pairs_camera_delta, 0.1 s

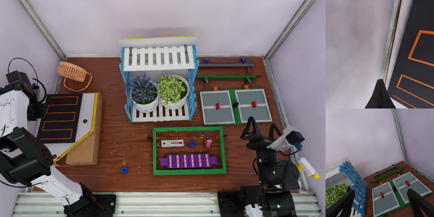R 335 50 651, 11 -90 43, 91 26 31, 93. L -545 43 813, -43 43 79, 89 9 44, 0. Camera 875, -1 -42 -91

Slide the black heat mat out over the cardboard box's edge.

R: position x=+0 y=+0 z=+0 | L: position x=+0 y=+0 z=+0 rotation rx=+0.0 ry=-0.1 rz=+0.0
